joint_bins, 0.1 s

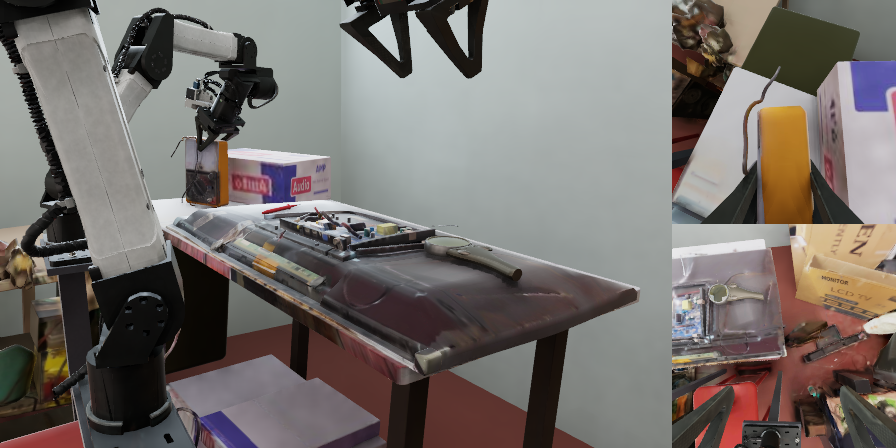R joints -12 78 99 -83 -6 -12, 280 -352 307, 49 1 -87, 2 -100 0, 94. L joints 27 129 122 -86 -36 -93, 336 589 137, -30 50 -81, 87 49 -2, 38. Camera -66 -819 296, 45 86 -24, 88 -47 0

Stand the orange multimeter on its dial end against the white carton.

128 128 128 128 128 128 255 128 130 129 128 128 128 0
